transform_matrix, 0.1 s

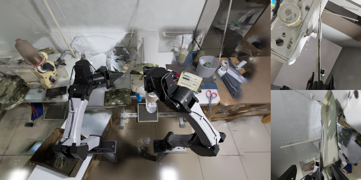R 239 -70 466, 88 33 -36, -35 -6 -93, 55. L 268 57 431, 39 -91 -18, 46 2 89, 2. Camera -192 -28 985, 54 1 -84, -1 -100 -3
right matrix: 0.327 -0.355 0.876 0.239 -0.943 -0.063 0.327 -0.070 -0.061 -0.933 -0.355 0.466; gripper: 0.055
left matrix: 0.799 0.462 0.385 0.268 0.423 0.024 -0.906 0.057 -0.427 0.887 -0.176 0.431; gripper: 0.002

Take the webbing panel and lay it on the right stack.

right matrix: 0.345 -0.334 0.877 0.251 -0.936 -0.051 0.349 -0.061 -0.072 -0.941 -0.330 0.467
left matrix: 0.830 0.348 0.436 0.273 0.451 0.041 -0.892 0.058 -0.328 0.937 -0.123 0.455; gripper: 0.000
